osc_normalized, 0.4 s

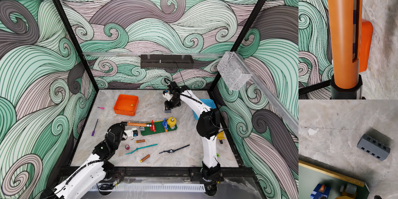R 425 -98 128, 17 20 -97, 49 -87 -9, 49. L 263 230 158, 91 -7 -41, -41 3 -91, 26. Camera -135 54 887, 65 0 -76, 1 -100 1

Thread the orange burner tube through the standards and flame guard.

[0.050, -0.036, -0.022, -0.036, -0.016, -0.069, -0.05, 0.000, 0.000, 0.000, 0.000, 0.000, 0.000, 1.00]
